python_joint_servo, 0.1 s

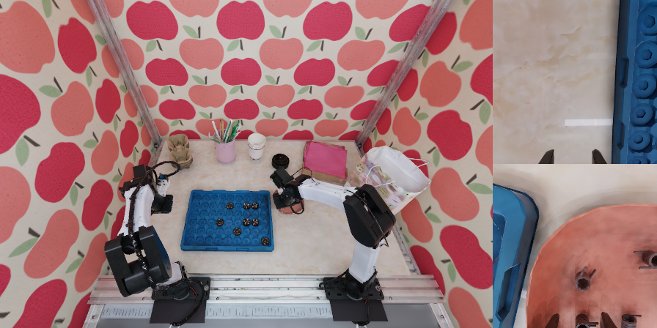R joints 37 109 71 -38 6 21, 328 -85 29, 25 5 -97, 26 -97 1, 26. L joints 23 80 59 -58 6 22, 259 394 112, 23 -1 -97, -2 -100 1, 26. Camera -128 80 875, 63 0 -78, 0 -100 0
right.servo_j([0.641, 1.896, 1.241, -0.670, 0.106, 0.362])
right.gripper.move(0.026)
left.servo_j([0.394, 1.394, 1.038, -1.008, 0.110, 0.392])
left.gripper.move(0.026)

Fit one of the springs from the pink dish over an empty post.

right.servo_j([0.639, 1.896, 1.264, -0.628, 0.128, 0.353])
